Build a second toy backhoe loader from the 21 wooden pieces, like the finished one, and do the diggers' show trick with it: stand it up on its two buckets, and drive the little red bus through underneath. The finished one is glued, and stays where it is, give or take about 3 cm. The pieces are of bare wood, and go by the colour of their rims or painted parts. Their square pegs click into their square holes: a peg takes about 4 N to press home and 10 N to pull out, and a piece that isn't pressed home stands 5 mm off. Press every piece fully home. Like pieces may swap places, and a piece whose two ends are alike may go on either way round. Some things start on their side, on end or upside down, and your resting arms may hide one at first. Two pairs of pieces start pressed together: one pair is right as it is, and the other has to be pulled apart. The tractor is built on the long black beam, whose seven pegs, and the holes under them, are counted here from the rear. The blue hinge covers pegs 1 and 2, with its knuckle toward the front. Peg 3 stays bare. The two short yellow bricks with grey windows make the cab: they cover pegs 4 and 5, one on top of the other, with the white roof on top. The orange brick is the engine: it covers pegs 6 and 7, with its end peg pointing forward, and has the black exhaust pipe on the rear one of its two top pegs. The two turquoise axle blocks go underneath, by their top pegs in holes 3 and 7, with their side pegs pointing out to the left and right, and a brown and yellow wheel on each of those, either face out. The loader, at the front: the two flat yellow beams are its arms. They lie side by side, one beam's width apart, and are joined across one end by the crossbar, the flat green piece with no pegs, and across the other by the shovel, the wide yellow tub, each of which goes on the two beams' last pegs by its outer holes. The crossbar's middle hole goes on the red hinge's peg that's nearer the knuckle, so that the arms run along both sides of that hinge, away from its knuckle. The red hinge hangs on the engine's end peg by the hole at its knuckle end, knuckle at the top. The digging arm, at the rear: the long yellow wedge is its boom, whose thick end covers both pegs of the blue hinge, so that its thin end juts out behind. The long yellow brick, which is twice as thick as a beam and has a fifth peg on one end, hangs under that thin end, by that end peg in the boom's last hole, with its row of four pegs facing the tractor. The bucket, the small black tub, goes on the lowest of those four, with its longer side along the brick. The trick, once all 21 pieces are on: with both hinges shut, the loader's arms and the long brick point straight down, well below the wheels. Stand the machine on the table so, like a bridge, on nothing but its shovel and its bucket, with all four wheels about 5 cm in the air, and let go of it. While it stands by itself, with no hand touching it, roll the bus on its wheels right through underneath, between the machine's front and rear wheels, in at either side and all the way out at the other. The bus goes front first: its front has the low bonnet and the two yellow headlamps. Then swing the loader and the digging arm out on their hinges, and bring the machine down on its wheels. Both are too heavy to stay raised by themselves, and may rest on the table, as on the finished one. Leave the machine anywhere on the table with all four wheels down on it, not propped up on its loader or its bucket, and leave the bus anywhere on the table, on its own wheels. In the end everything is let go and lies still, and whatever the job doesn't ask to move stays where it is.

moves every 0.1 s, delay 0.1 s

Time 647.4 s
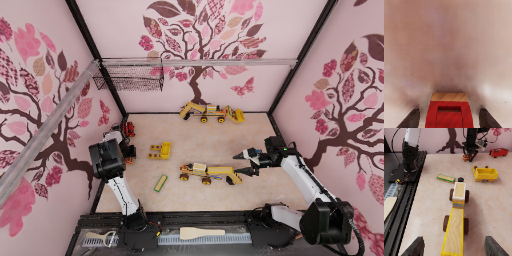C551 R548665331407537502501499600059 L405719369500600500597500526058

R469500512492500474500 L498456504
R466503515496506474500 L502450501
R463505519500510476500 L505446497502502501500
R471505521503512481500 L505451497
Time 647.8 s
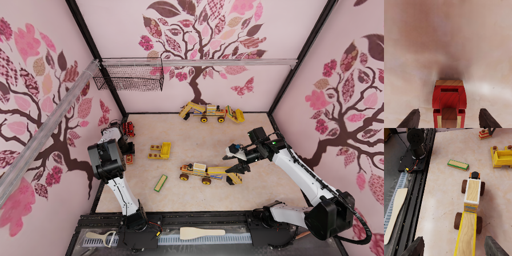C551 R536666330420559492496509600059 L404710370500600500597500526058

R476508524505514487500 L514466488501505501500
R479511525507515492500 L524480480500508500500
R476513523508514495500 L532489473498511500500
R474517520508513496500 L533493472499513500500
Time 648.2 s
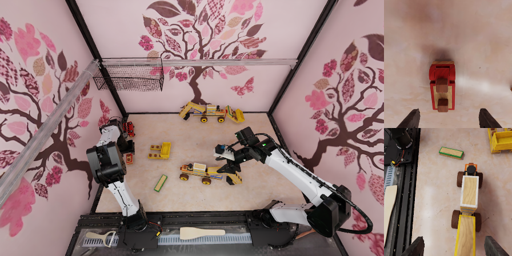C551 R530669332427568498505508600059 L408705367500600500597500523058

R476517521508512498500 L533492474501515501500
R479517522509511501500 L533490475503516501500
R481516522509510503500 L534488477504517501500
R484508520509507503500 L524488486504513501500
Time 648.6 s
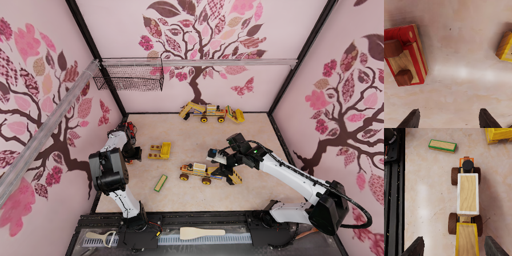C551 R525679332432573505514506599059 L422706356500600497600500507058

R483501519509505504500 L524490485504513501500
R482498519508504505500 L527492482503514501500
R481501516507503504500 L534492475502516501500
R484500514506502504500 L526490483503513501500
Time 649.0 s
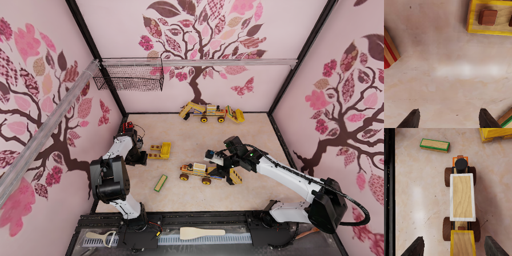C551 R523682334431572508517505598059 L431705350500600498600500494058

R487496512507502504500 L524491483503512500500
R490493512507502504500 L526494480502513500500
R490492511507502504500 L533496474501515500500
R491491511506502503500 L526494481502512500500
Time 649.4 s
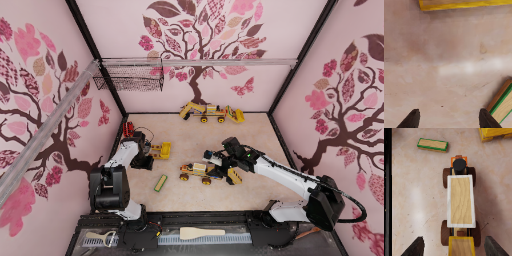C551 R522684335431572509517504598059 L440705344500600499598500480058

R491491510506501503500 L525496481502511500500
R492492509505501503500 L526499479501511500500
R494493508504501503500 L530501475501512500500
R495494506503501502500 L524499481501509500500
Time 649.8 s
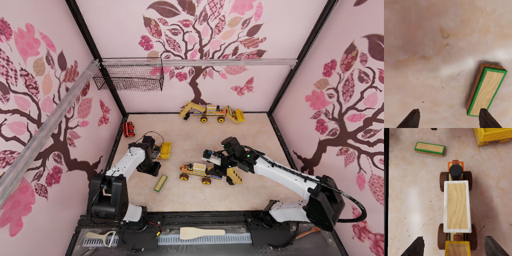C551 R520683337430570512518501598059 L450706337500600499594500466058

R497496503 L517502486502506500500
R498498501 L514505490502504500500
R499498501 L513507489501504500500
L512505492502504499500
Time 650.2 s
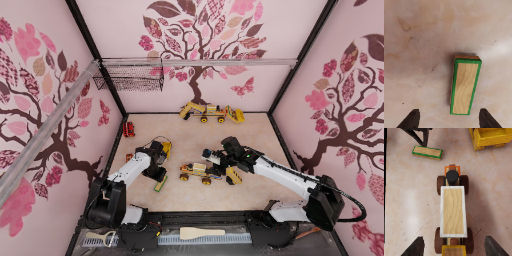C551 R520682337430570514519500598059 L454708333499600498592500460058

L509502495503503499500
R500498500 L506503497503501499500
R500498500 L505503498
R500498500 L503504499
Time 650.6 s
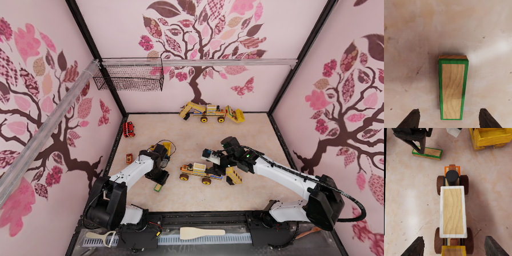C551 R520682337430570514519500598059 L457711331499600498590500457058

L503504499502500499500
L503505500
L502504500501501500500
L502501499
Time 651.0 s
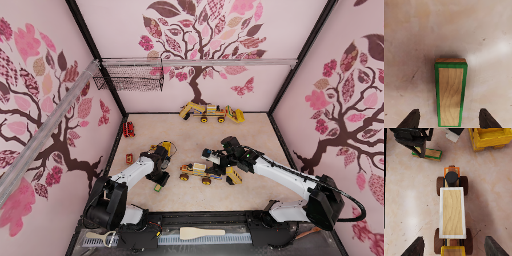C551 R519682338429569514519499598059 L458713331500600500590500457058

hold
L500499498
L500499498
L500499498
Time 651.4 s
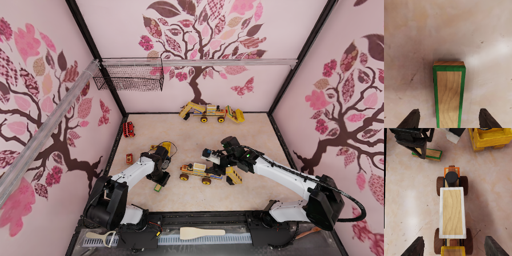C551 R519682338429569514519499598059 L458713331500600500590500456058

L500499498
L499499498
L499499498
L499499498
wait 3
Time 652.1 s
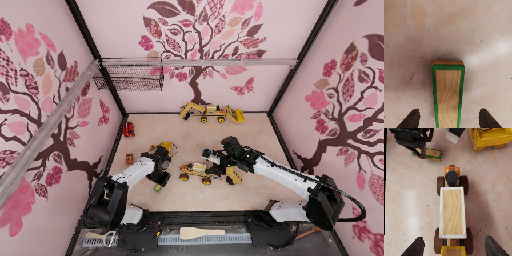C551 R519682337430570514519500598059 L458713330500600500590500456058

hold
hold
hold
hold
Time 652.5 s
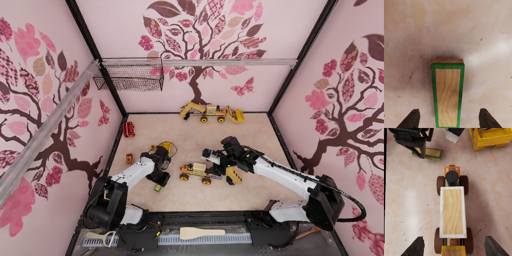C551 R520682337430570514519500598059 L458713330500600500590500456058

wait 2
L499504501
L499508501
L499511501
L500512503
L501510505
